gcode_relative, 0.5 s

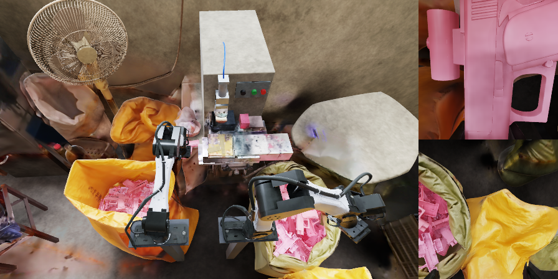R -27 -512 45, -19 -48 -86, -83 -38 40, 69. L 485 116 -280, 24 -3 -97, -10 -100 1, 34. Camera -176 1 888, 55 -3 -84, -5 -100 1

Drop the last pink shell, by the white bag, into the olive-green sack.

T1 G91 G1 X0.0 Y0.0 Z0.0 A0.0 B0.0 C0.0 S69.4
T2 G91 G1 X-46.3 Y-5.3 Z79.0 A-2.7 B4.1 C1.7 S0.0
